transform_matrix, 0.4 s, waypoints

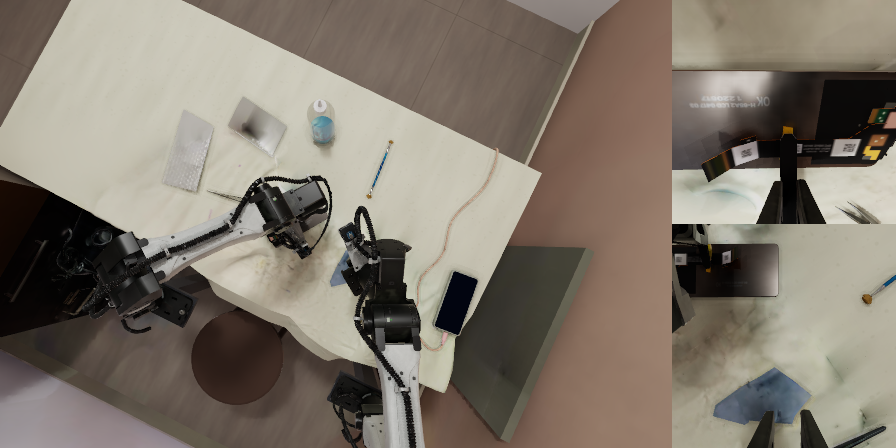R 327 -105 130, 26 39 -88, 83 -56 0, 16. L 335 100 34, 3 12 -99, -84 54 4, 9. Camera 330 -46 865, 5 2 -100, 44 -90 0
right matrix: 0.497 0.828 0.260 0.327 0.731 -0.561 0.388 -0.105 0.467 -0.003 -0.884 0.130; gripper: 0.016
left matrix: -0.538 -0.842 0.035 0.335 -0.834 0.538 0.122 0.100 -0.121 0.037 -0.992 0.034; gripper: 0.009

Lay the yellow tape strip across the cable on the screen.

right matrix: 0.497 0.828 0.259 0.327 0.732 -0.561 0.387 -0.105 0.466 -0.003 -0.885 0.130; gripper: 0.017
left matrix: -0.544 -0.838 0.054 0.345 -0.831 0.546 0.108 0.116 -0.120 0.014 -0.993 0.047; gripper: 0.000
